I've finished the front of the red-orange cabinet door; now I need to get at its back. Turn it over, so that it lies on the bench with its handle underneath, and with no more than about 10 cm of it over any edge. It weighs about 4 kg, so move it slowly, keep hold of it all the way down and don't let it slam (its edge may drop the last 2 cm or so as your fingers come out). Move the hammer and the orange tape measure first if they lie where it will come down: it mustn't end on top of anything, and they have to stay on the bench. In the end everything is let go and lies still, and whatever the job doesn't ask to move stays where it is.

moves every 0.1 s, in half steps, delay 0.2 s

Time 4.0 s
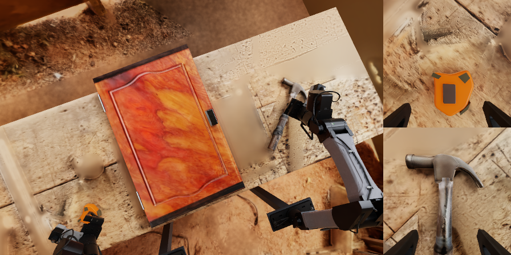C586 R621712281517590540592500460074 L407709166455586525544497590092

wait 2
R499508502 L499510502500498500500
R501516504500502500500 L499518504500496500500
R503534509500504500500 L497538509500492500500
R506550515500508500500 L496550518500488500500
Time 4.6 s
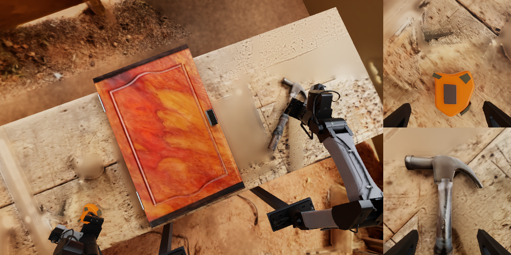C586 R621712281518590539592500460074 L407710165455586524543498590092

R505558516500508500500 L495556521501488503500
R506560515500508500500 L493550527503490503500
R503552509 L493538527504494506500
R502544507 L490534522503496505500
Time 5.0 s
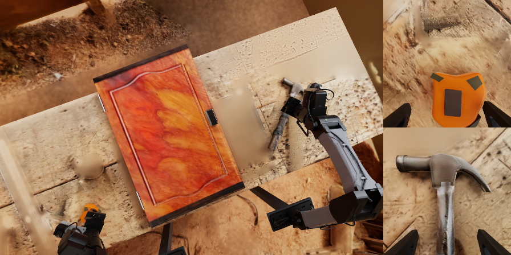C586 R622719284519590539590500457074 L407719166455587520538498593092

R500536500 L497528514
R500534494 L497516514
R500528487 L499504515
R501526484 L502500513
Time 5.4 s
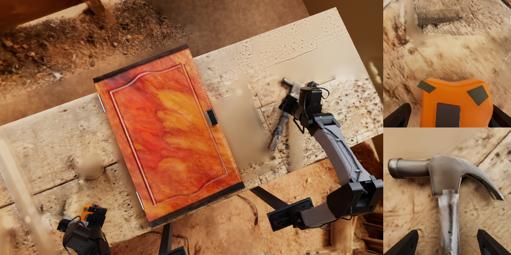C586 R622723287519589540590501456074 L406725167454587519535498594092

R502526482494500498460 L504500512499502502460
R501526479492500497460 L507500511499504502460
R501526479492500499460 L508502507498502499477
R498526480492498499476 L508502507498504499478
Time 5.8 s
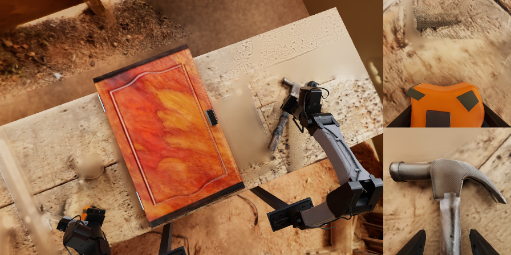C586 R622723288519589542589501455056 L405725168452586520534497594073

R494526481493498502482 L506502506498504499478
R494524481493498502482 L506502506500504500478
R494524481493498502482 L506502506
R494514481493498502490 L504492508
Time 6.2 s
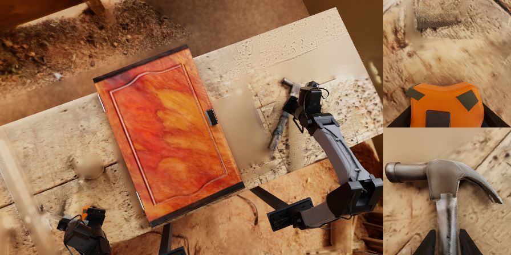C586 R623723288521589541589500455031 L405725168452585519534498594072

R492504480493498502490 L501482509
R486480480493498502490 L496458513
R482456479493498502490 L488434517
R482446479493498502490 L485424518
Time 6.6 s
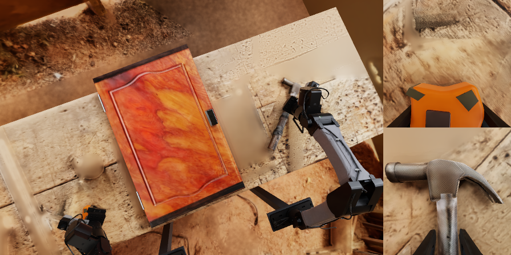C586 R623723288521588542589500455031 L405725169451585519535499594072

R485436482493498502490 L480420521
R485438487 L487436515
R485440493 L490448509
R484444499504496501490 L491452508505500504490
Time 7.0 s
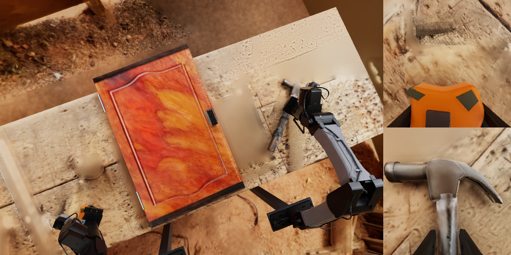C586 R623723285521590537588498453031 L404721170454587518535500594072

R485442501506496502490 L488450511509500505490
R484442503506494500490 L485448514508500507490
R486446504508494501490 L484448516510500508490
R489448509510496501490 L485452514510500508490
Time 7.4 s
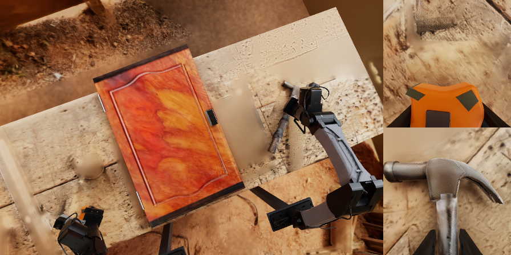C586 R622722284521591534588497453031 L405721169456588516535501594072

R491452514512496502490 L489464509508500507490
R497454520515498501490 L495484503
R501458528516500501490
R503466528516500501490 L499504496
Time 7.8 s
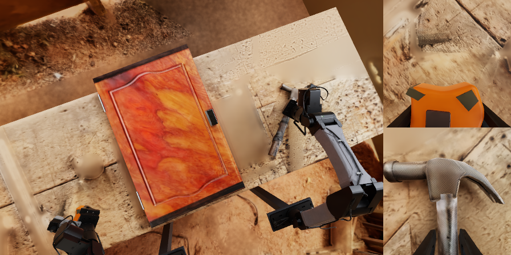C586 R621720281520593531589496455031 L403714172452586520535498593072

R503480522513500500490 L499504497
R503494516508502501490
R502502513
R502504511
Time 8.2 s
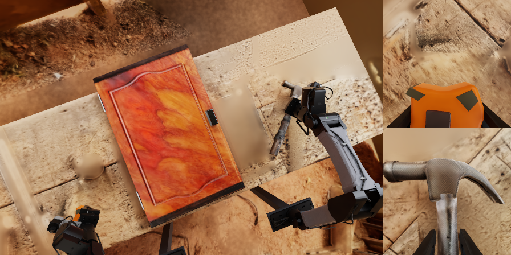C586 R620715283520591536590498456031 L404714172453586520536498593072

R501506509
R503506505
R501508503
R500508500
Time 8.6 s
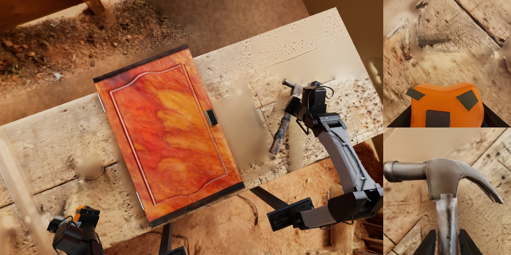C586 R620715284519590538590500456031 L404714172453586520536498593072

R501510498
R501510496
R501510496
R501510496
R501508496
R501508496
R497508497498496499490 L493502508
R495508496498492499490 L484504518500504500490
R489508496498482499490 L464504538500508500490
R480510496498472499490 L445502562500512500490
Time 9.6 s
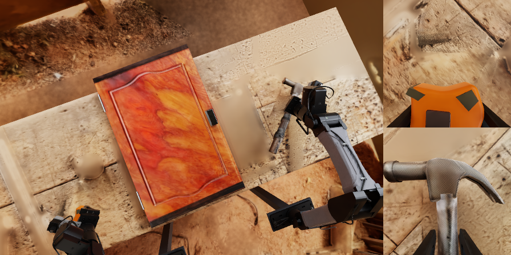C586 R620715285519590539590500456031 L404714172453586520536498593072

R482510492496474499490 L453500552500510500490
R478508490496468501490 L451500551500512500490
R475504492497464501490 L451502553498512499490
R471502492499462502490 L442506561499514497490
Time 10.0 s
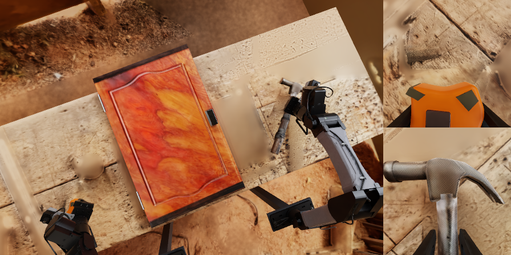C586 R619716285517590540593499462031 L397714179453585522540498592072

R467498491499458502490 L441510562497514497490
R467492491501458503490 L447514558496514494490
R464486494503456503490 L450516555496514494490
R462482494503456503490 L448518554496516494490
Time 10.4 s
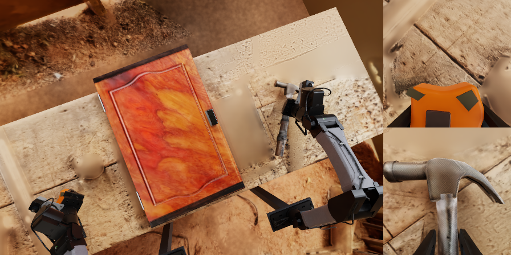C586 R617718285512591540597498476031 L387713190453584527545497589072

R460478495504454506490 L448518554494516492490
R460476495504454506490 L451520551494516492490
R456476494504450506490 L453528552494514492490
R453478490504448506490 L456538550492514491490
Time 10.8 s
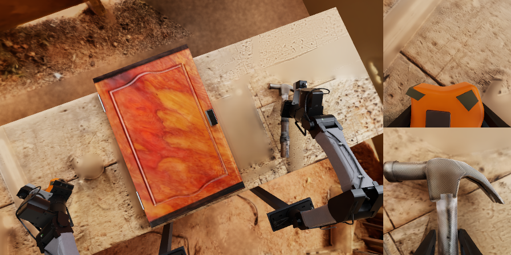C586 R614719285505591540600497493031 L377713201454583530552498586072

R456478492504454508490 L469540536492510491490
R454486491506456508490 L476554528492508491490
R451492490506454508490 L483562520493506489490
R451508490506458508490 L483562520494506492490
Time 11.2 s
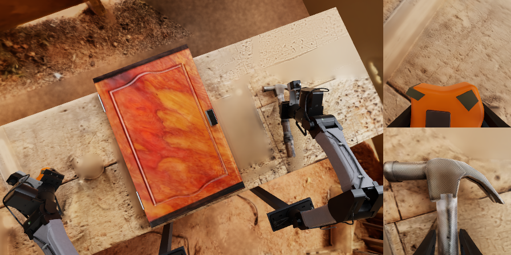C586 R610719285498592540599497511031 L368715210455583533556498583072

R451520490503464509490 L487562515494504492490
R454528491503472509490 L496552505494502492490
R458534492503478509490 L497538501496502494490
R464534494501482511490 L500526500
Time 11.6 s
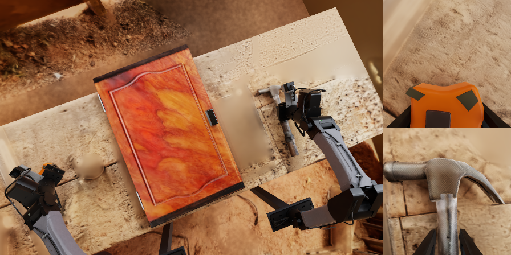C586 R607722285493591541597496524031 L365722213457585532558498581072

R469534492499486510490 L500520500
R472532489497486509490 L500520500
R473532487495488509490 L500520500
R473532487495488509520 L500520500499500496514
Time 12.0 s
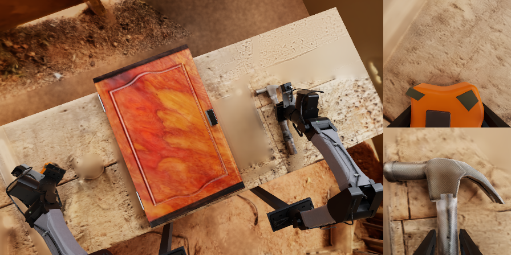C586 R606723285491590543596496527031 L365724213458585532558499581072

R475532485495488509520 L500518500499500496510
R474534483493488508516 L501512498499500496508
R479544463483488507500 L504514495
R483550456479488506500 L507522492496500494500
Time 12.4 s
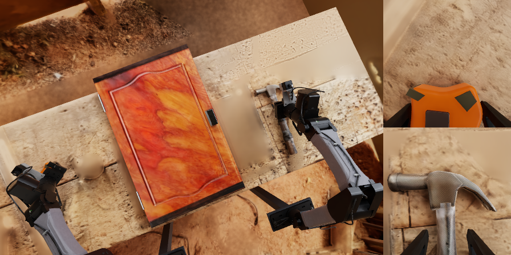C586 R605721289490587549596496527049 L364724214458585532559498581083

R489548458478492501500 L510524491496500494500
R495540465481496500500 L509520492496500494500
R501526471484498499512 L509508492497500497510
R501516471485500499512 L509500492497500497510
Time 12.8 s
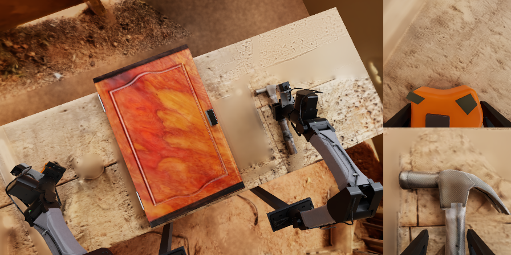C586 R602722287485587547595499532049 L364725214458585533559498581082

R501492471488500498507 L512486489497500497506
R500468475492500497500 L515472488
R482444473494500498500 L517450487
R466420470 L520428486
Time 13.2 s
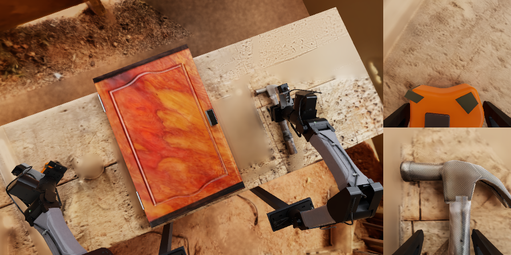C586 R602724285485589543594500533061 L365726214459586532559498581091

R438416471 L525406487
R417418476 L529386489504500506500
R422432482502504501500 L528378491508500507500
R434446490503510499500 L539382490508502507500
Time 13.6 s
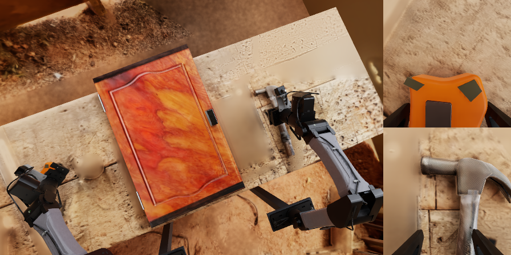C586 R595719280484591539593501536062 L367725212463588529558498581091

R442450495503514499500 L550396489508504503500
R439454500505514497500 L561408489504504499500
R460462506506514496500 L551424494
R456472504504514495500 L561422495507506498500
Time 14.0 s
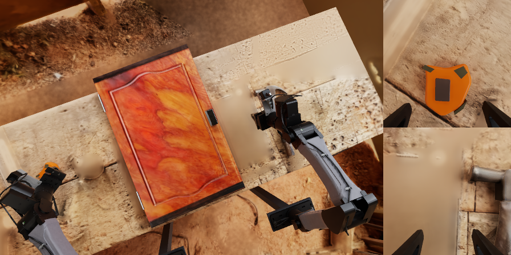C586 R580714276481591537591503540062 L370713209461587531559498581091

R454482504502516494500 L571420494509510497500
R442486504502514494500 L585412491510512495500
R456494506500514494500 L568414498511510499500
R455498502498514493496 L572410499511512498500
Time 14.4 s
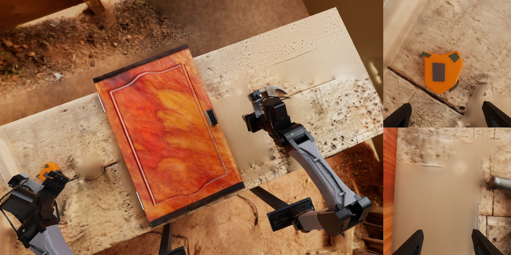C586 R569710274480590538591503541062 L377708207465588532560495580091

R453498503499516491500 L582416494512516496500
R442494504501514492500 L597420486511518491500
R456496504503514492500 L582430489510516495500
R457498502501512492500 L582422494512518496500
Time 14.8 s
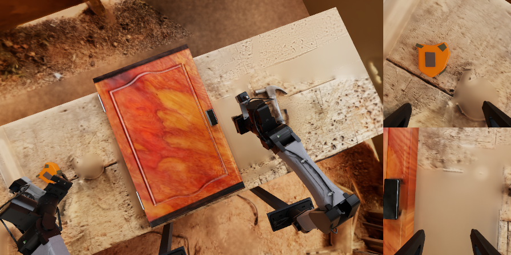C586 R557709272480591537591503541058 L385700205469588537564490577091

R463498504501514492500 L587426491511520493500
R451496509501514492500 L603424484511522491500
R466498506501514492500 L587432487511520493500
R472500503501514492500 L589430488511520493500
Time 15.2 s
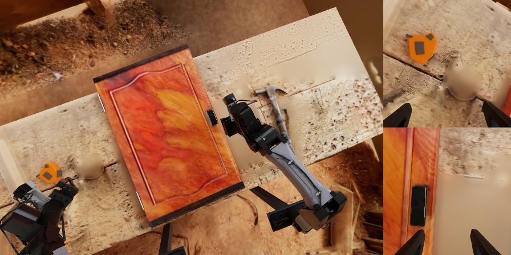C586 R546708270480591536591504542058 L394693204475587542568484572091

R480502504501514492500 L591430486511520491500
R476500509503514492500 L606432481510522489500
R484502509503514492500 L592440484509520492500
R490504509503512491500 L592436483511520493500
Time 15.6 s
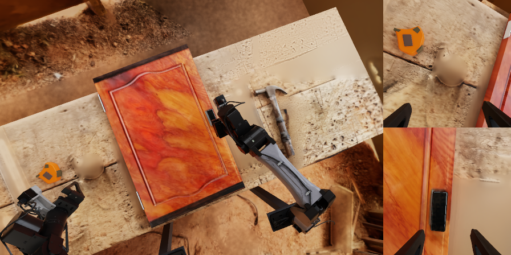C586 R539708269480591535591504542058 L402687202481586547571479567091

R499504510503512491500 L595436481511522491500
R501502515503514491500 L607434477511522487500
R506502515503512492500 L591442480510520491500
R508502515504512493500 L594442479510520491500
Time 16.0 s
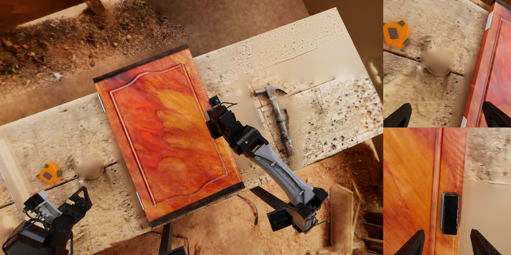C586 R534708268480592535591504542058 L413679200490585552575472560091

R513504513503512492500 L599442476510522489500
R514504515504512493500 L608438473511524487500
R514504515504512493500 L594444477510520491500
R511502516504512493500 L595442475510520491500
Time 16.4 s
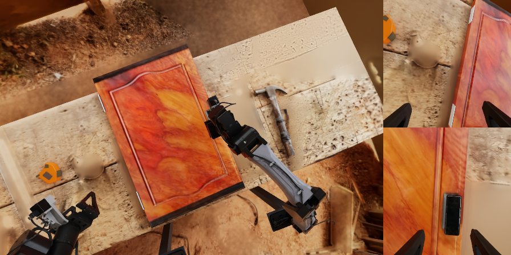C586 R533708268481592535591503542058 L422673199498583556578466553091

R510502514504510493500 L599442474510520489500
R508502509504506495500 L604436472510522489500
R508500503 L591440476511520491500
L584438476513518494500
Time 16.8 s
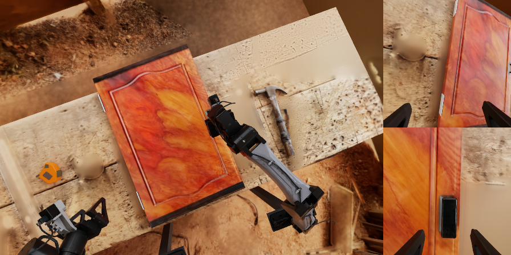C586 R534708269484592537592501538058 L433667197507581558580461546091

L575440479513516494500
L572440480512516496500
L567440482514514496500
L563444483513514498500
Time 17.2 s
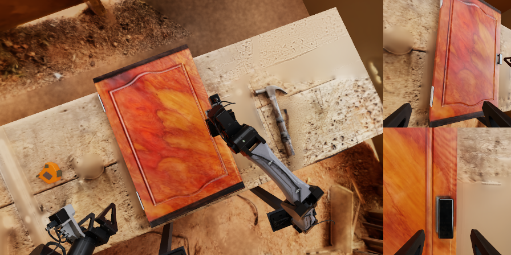C586 R535708270486591538593499537058 L441663195514580559580456541091

L554450482513512500500
L550452483511510499500
L547454484511510499500
L547454484511510499500
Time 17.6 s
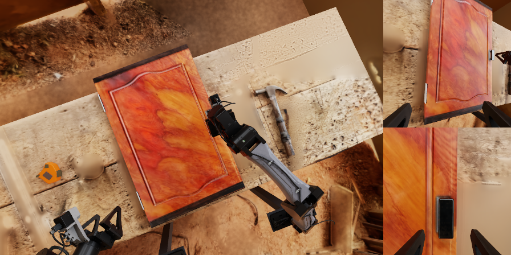C586 R535708270486591538593499537058 L446660194518578560580453537091

L548454482513510500500
L546454482512510502500
L541456484512508502500
L539460486510508501500
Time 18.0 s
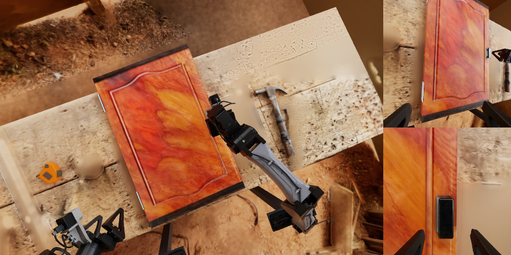C586 R535708270486591538593499537058 L448659193520577560580451535091

L534464488510508501500
L532464487509506503500
L531466489509506503500
L529466489509506503500
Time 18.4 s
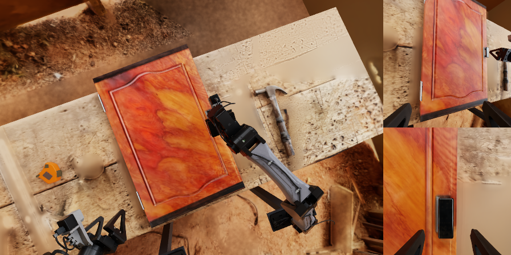C586 R535708270486592538593499537058 L449658193521577561580451534091

L525470489508506503500
L515478492506504502500
L508492496
L502504501
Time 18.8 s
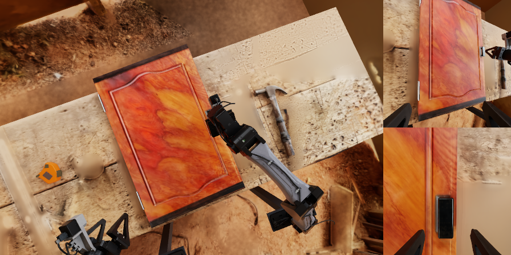C586 R535709269486592538593499537058 L452654192521575563582451531091

L500506500
L499506502
L499506502
L497506501
L497506501
L497506501
L497506501
L497506501
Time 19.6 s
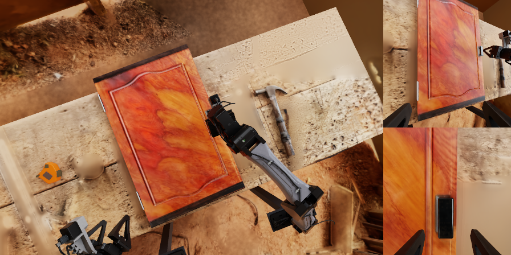C586 R535709269486592538593499537058 L453653191522574563582451529091

L497506501
R497504501 L497506501
R499512504 L497506501
R496528507 L497504501
R494540513 L497504501
R489550520
R487556525
R487558527
